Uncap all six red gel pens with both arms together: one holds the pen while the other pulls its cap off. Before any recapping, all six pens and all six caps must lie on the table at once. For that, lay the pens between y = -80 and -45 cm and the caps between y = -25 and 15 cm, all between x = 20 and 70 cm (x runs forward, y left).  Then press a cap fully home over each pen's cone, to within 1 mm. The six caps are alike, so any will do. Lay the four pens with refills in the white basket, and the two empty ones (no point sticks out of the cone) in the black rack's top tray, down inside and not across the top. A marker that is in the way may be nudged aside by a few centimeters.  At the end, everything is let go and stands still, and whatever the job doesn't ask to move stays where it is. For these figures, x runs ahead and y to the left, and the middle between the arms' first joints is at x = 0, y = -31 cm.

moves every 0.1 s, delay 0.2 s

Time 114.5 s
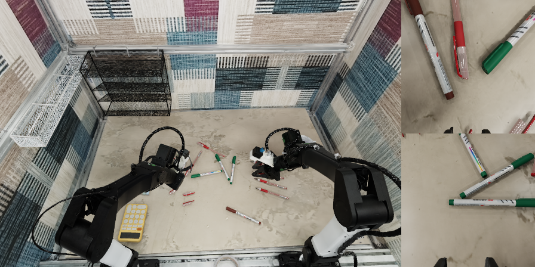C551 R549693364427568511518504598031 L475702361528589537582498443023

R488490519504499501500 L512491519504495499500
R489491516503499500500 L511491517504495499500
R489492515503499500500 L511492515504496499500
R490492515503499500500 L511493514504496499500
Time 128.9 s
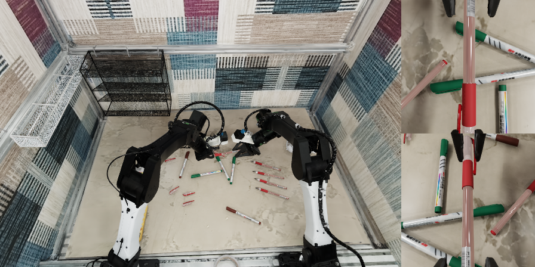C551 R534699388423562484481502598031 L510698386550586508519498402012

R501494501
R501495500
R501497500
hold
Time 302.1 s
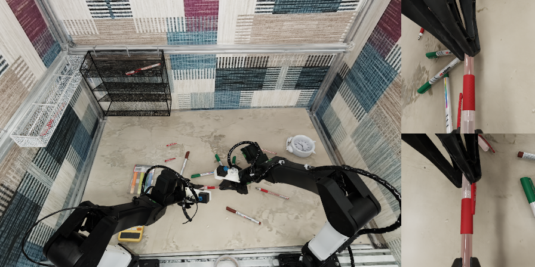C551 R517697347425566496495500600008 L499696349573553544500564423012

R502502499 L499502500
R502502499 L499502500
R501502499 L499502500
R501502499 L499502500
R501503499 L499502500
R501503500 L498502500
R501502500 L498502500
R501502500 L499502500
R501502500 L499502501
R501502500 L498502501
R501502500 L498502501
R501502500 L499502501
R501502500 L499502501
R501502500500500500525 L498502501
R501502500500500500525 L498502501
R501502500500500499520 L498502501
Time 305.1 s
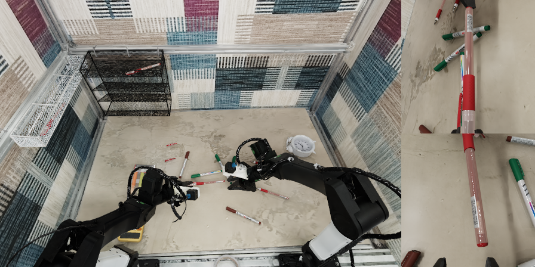C551 R526695350427568499499501600032 L487691350569551552507566426012

R528496510500504503500 L482464500497484500490
R527496509501503503500 L482463503496482500490
R526496509501503503500 L481464503495481501490
R525498507500502503500 L478466502494480501490
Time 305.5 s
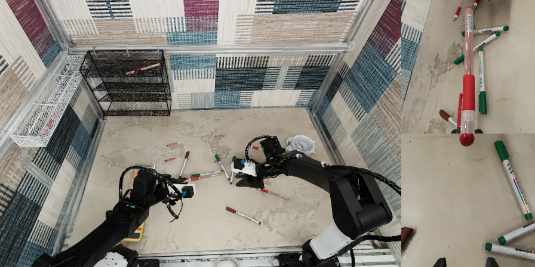C551 R536695355427569504506501600032 L483678350563547561517569429012

R524498508500502503500 L475467501495480501490
R524499508500502503500 L472468501495480501490
R516499506499501503500 L478478500495484502490
R516501505499501503500 L477478500495485502490
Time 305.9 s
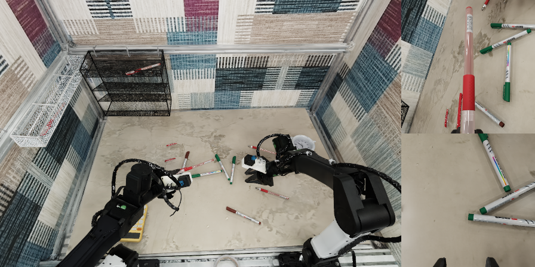C551 R545695359428568509512499599032 L476665350552547572530569434012

R517502506498502503500 L474476499496485502490
R521503509498503503500 L470468498497484502490
R517502507498502503500 L474471499499486501490
R516502507499502503500 L471472499498486501490
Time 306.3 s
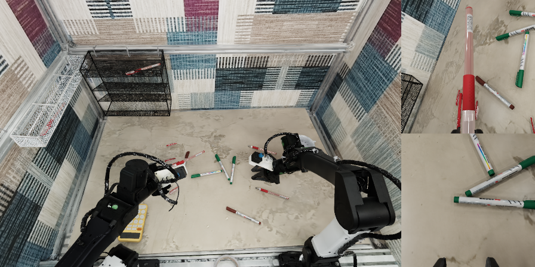C551 R552696362428569513516498599032 L470657350541549577537568437012

R517502506499502504500 L468476498497485502490
R522502509499503504500 L464470498497484502490
R517502507498502504500 L471474498498487501490
R516501507498502503500 L470476497498488501490
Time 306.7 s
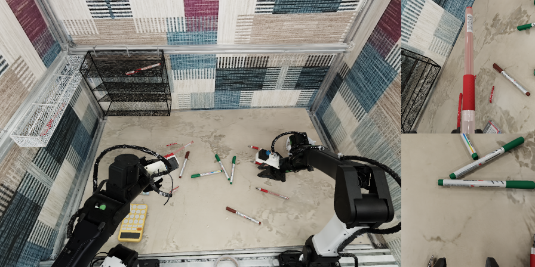C551 R560698366429569517521498598032 L462647350530549582545569443012

R516501506498502503500 L469478496497488502490
R521502508498503503500 L465473496497487502490
R517502506498503504500 L473476497498490502490
R517503505498503504500 L472478496497490502490
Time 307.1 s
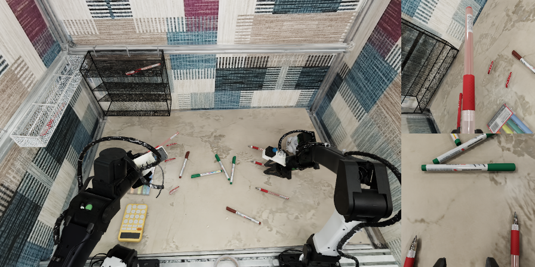C551 R567698370430569520525498597032 L452638350518549585552569449012

R517503506498503504500 L471480495496490503490
R521503509498504504500 L466473495497489503490
R517502507498503504500 L474479496498492503490
R516502506498503504500 L476480495497493503490
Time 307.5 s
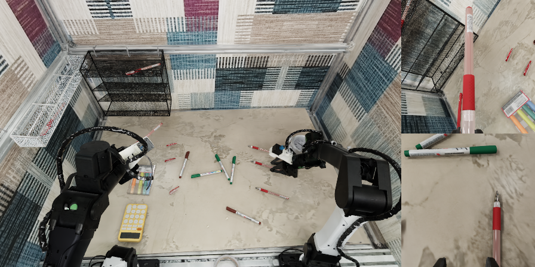C551 R574700373432569523530498595032 L442628349506548587557570457012

R516502506498503504500 L475480495497493503490
R521503508498504504500 L470473496497491503490
R516503506498503504500 L477478496498494502490
R507502501498501504500 L477481495497494502490
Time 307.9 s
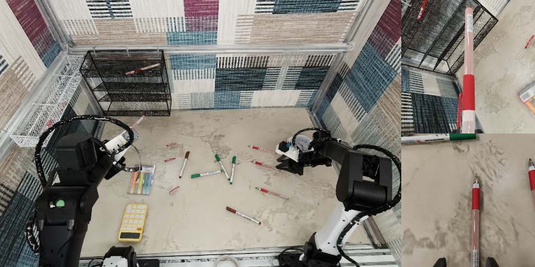C551 R582700377433569527534497594032 L432620348494549587560571464012

R498501497498500504500 L475483495497494502490
R495500496498499505500 L469477495497492502490
R495500497498499505500 L477481496498495502490
R495500497498499505500 L476484495497495502490
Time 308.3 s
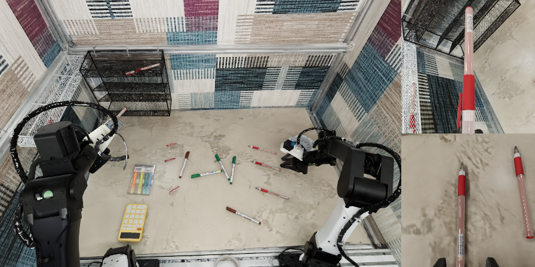C551 R585701378434569528536497593032 L422613347483550585563572470012

R495500497498500504500 L473487495496494501490
R496500497498500504500 L465484495496492502490
R498500498 L474488496497495501490
R498500498 L474493496497496501490
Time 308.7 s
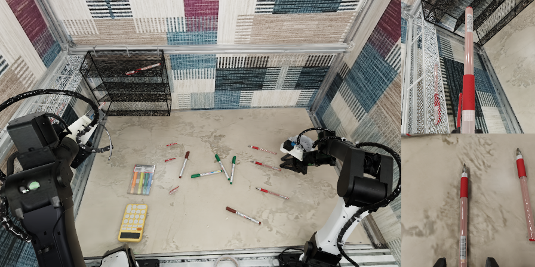C551 R584701378432568527535498594032 L411606346472550582565573477012

L472494495497495501490
L464491495497493502490
L472493498497496502490
L471495498497496501490
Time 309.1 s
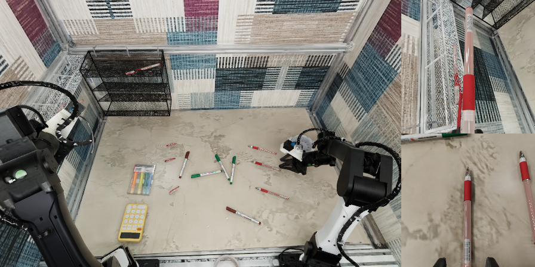C551 R583701377430567526535500594032 L400603344463551578566574483012

L469497497497495501490
L461495495497493502490
L470497497497495501490
L470503499492497501490
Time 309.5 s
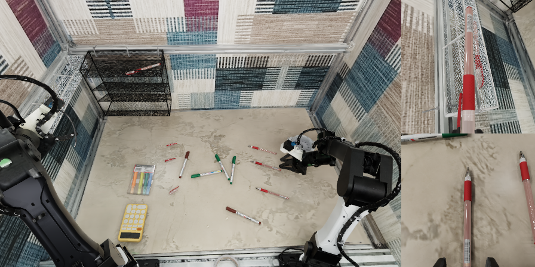C551 R583701377430567526535500594032 L388601342455552572566574488012

L469508500487497501490
L471509500487498501490
L474520500482498500490
L479527499478499499490
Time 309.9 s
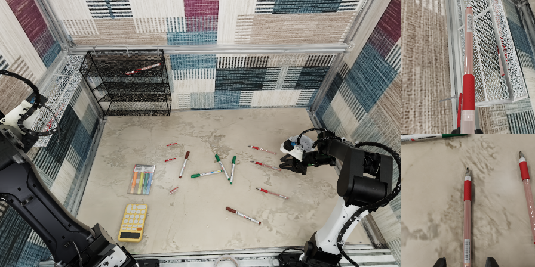C551 R583701377430567526535500594032 L377601344450556566565575485012

L485525501480500499490
L490524503483500499490
L498522512488501498490
L501516521494501499490
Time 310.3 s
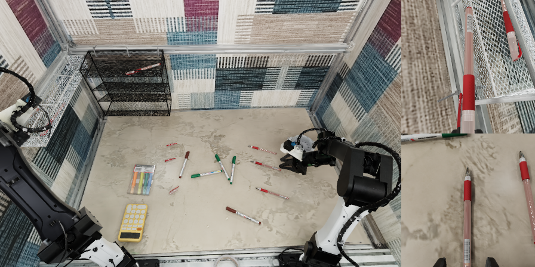C551 R583701377430567526535500594032 L370607345450567555566571474012

L499512527
L497510529500499500490
L494508523
L493507522502497500490
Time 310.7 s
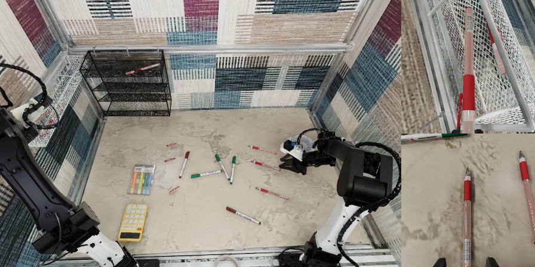C551 R583701377430567526535500594032 L372611352452570553565569469012

L493507520502497500490
L494507521502498500490
L494507517
L494507515
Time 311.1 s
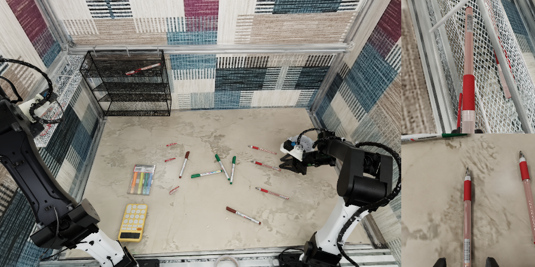C551 R583701377430567526535500594032 L372612357451569554565570470012

L495506514502498499490
L496506515
L495507515
L495507515
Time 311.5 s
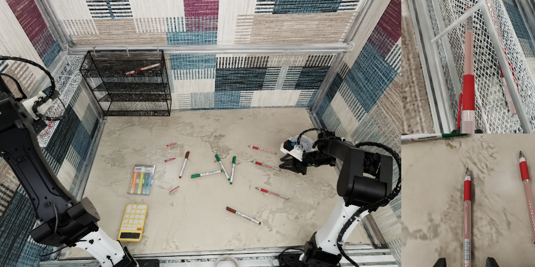C551 R583701377430567526535500594032 L372613360450568554565570472012

L495507515
L496506512
L497503508
L497500505
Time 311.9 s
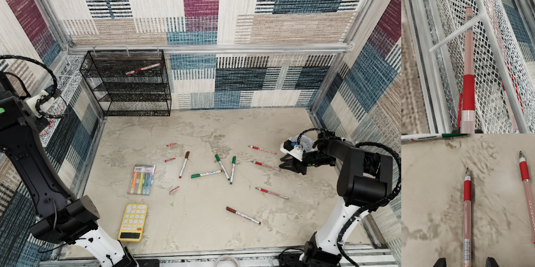C551 R583701377430567526535500594032 L371615363451568554566570472012

L497500505
L497500505
L498500505
L498500504
L499499503
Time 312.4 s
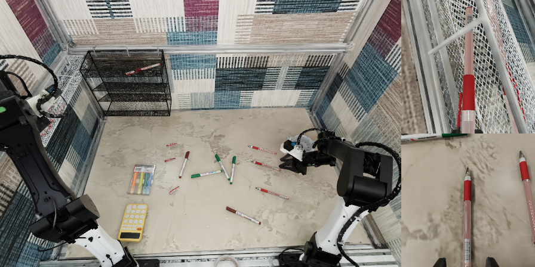C551 R583701377430567526535500594032 L371615364451568554566570472012

L499499502
hold
hold
hold
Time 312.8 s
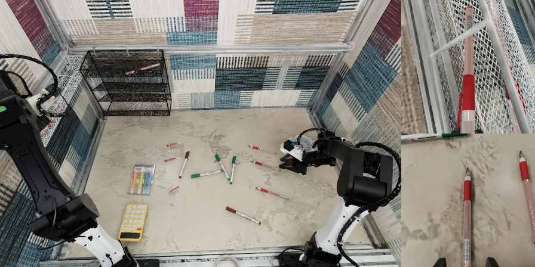C551 R583701377430567526535500594032 L370615365450568554566570473012

hold
L500498500501501500514
L500497500501501500512
L500497500501501500510
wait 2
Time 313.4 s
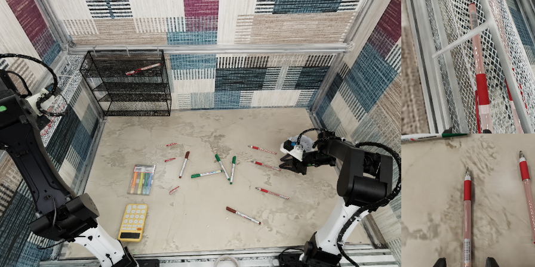C551 R583701377430567526535500594032 L370614365450567555566571474024

L500502499
L501502499
L501502500
L501502500
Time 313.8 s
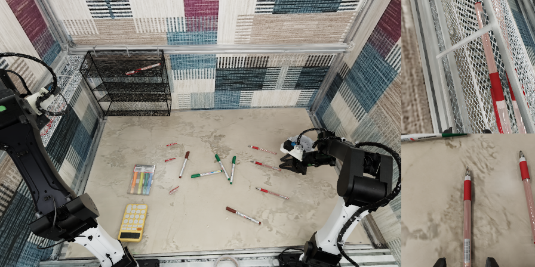C551 R583701377430567526535500594032 L370614365450567555566571474024

L501502499
L500502499
L500502499
L500502499
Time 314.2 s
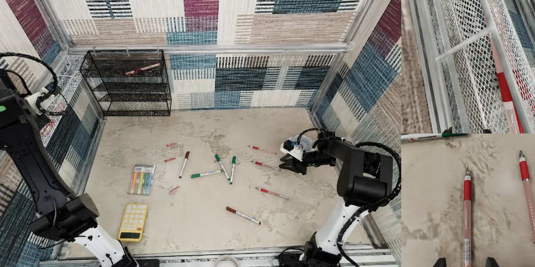C551 R583701377430567526535500594032 L371614365451567556566570473024

L500502499
hold
hold
L500498499
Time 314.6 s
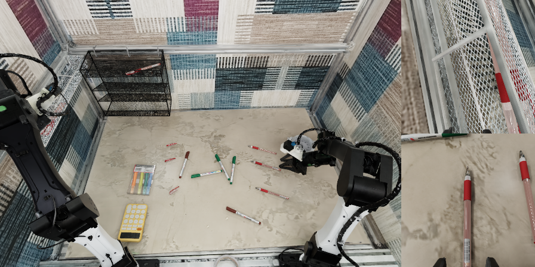C551 R583701377430567526535500594032 L371615365451568555566570472024

L500498499
L500498499
L500498499
L500498499
L500498499
L500498499
L500498499
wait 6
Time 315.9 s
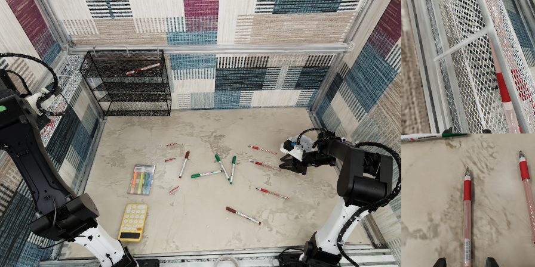C551 R583701377430567526535500594032 L371614365451567556566570473024

L501494496503498500500
L503488494506497501500
L512477488512497500500
L521467484518497500500
L533471487517502499500
L542480493514507498500
L546492500510511497500
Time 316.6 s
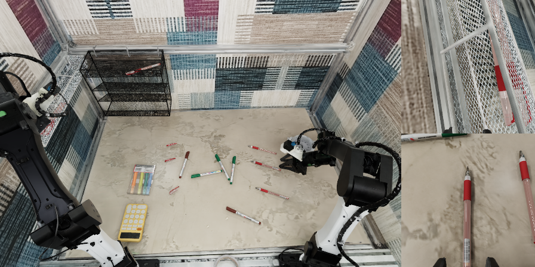C551 R583701377430567526535500594032 L376608359449561561566573481024

L537500506506511496500
L536505506505511495500
L538506505504511495500
L546509503504513494500
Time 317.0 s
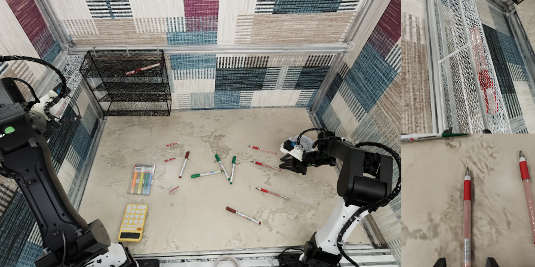C551 R583701377430567526535500594032 L387606358456558569565573479024

L538503502505511496500
L534510500504510494500
L532519501502510492500
L536529502500511490500
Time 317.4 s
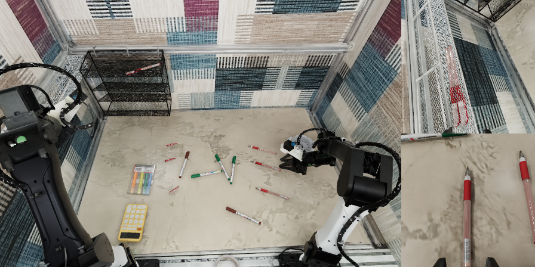C551 R583701377430567526535500594032 L399609356467559574565571473024

L530522503500509492500
L527523503501509492500
L525526502501508491500
L528536500499509489500
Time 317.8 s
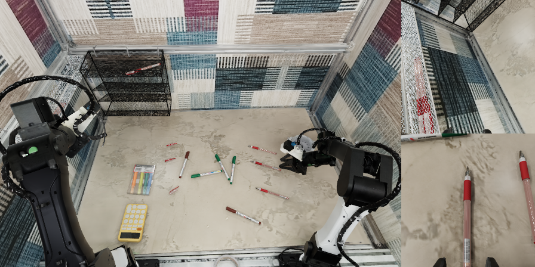C551 R583701377430567526535500594032 L408618356478563574567565465024

L524527502499508491500
L524526503500509490500
L525528503500509490500
L529536500499510489500
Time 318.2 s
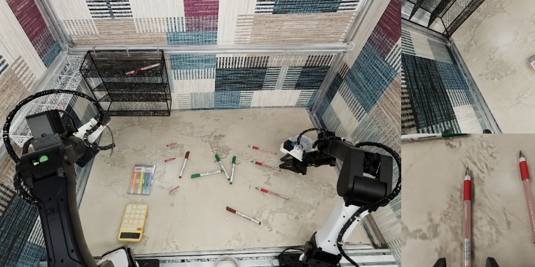C551 R583701377430567526535500594032 L414628354488567573570558458024

L525527500499508490500
L525526501500508490500
L526528501500509490500
L530537499498510488500
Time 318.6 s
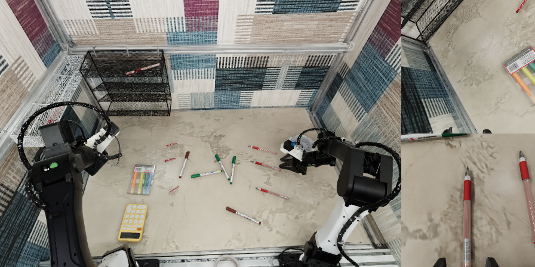C551 R583701377430567526535500594032 L419639353499571571571550451024

L525529500499508490500
L525527501499508490500
L527528500499509489500
L530535498498510488500
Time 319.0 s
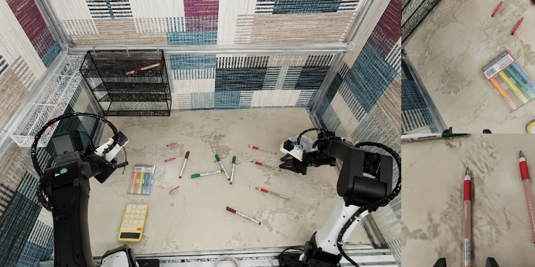C551 R583701377430567526535500594032 L426650352510574567571542444024

L526529498498508490500
L526528499499508490500
L527528499499509489500
L530536497498510487500
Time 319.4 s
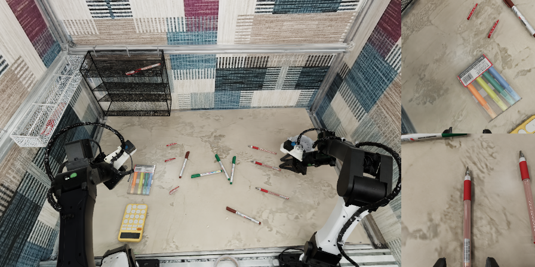C551 R583701377430567526535500594032 L432660351520575563570534437024

L526529497498508489500
L527528498499508489500
L528528498499509489500
L531535496498510487500
